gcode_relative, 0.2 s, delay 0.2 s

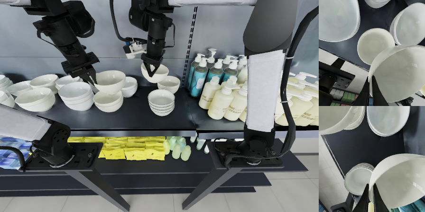R 267 25 181, 15 16 -97, 96 -27 10, 6. L 204 237 173, 18 -9 -98, 58 -79 18, 3. Camera -174 2 389, 75 -3 -66, -2 -100 2

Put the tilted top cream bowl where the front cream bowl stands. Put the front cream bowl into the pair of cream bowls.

T1 G91 G1 X-20.9 Y12.9 Z-0.2 A-1.2 B-0.5 C3.1 S0.0
T2 G91 G1 X4.7 Y10.1 Z-17.4 A-0.4 B-0.1 C1.3 S0.0
